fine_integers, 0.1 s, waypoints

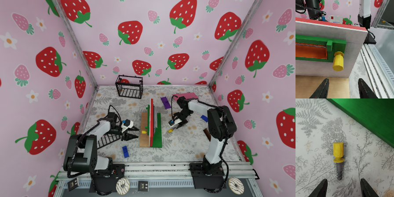R 290 -149 45, -18 35 -92, 84 54 4, 50. L 183 127 154, -7 -97 -24, -99 4 12, 44. Camera -117 65 878, 62 -1 -78, -1 -100 0
29022,-14910,4513,-13333,-24475,-3207,5004,18338,12744,15387,13976,-13248,9520,4448

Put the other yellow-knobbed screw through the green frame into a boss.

28477,-15152,4697,-13364,-24306,-3036,4956,18338,12744,15387,13859,-13263,9630,4482
